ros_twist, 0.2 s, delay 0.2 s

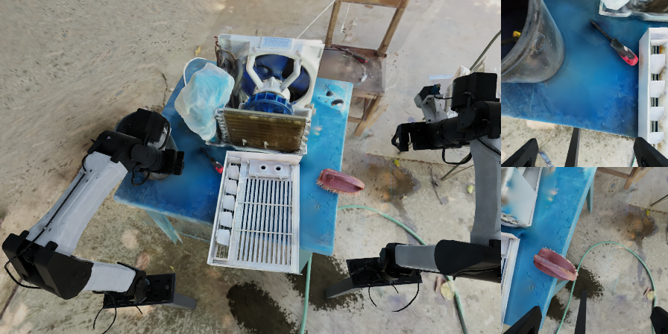R 275 -419 307, 48 0 -88, -1 -100 0, 95. L 310 256 219, 39 -6 -92, -17 -99 0, 85. Camera -110 24 882, 51 -1 -86, -7 -100 -3

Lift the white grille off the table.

right_twist: {linear: {x: 0.000, y: 0.000, z: 0.000}, angular: {x: 0.00, y: 0.00, z: 0.00}}
right_gripper: {position: 0.095}
left_twist: {linear: {x: -0.050, y: -0.094, z: -0.049}, angular: {x: 0.00, y: -0.01, z: 0.01}}
left_gripper: {position: 0.090}
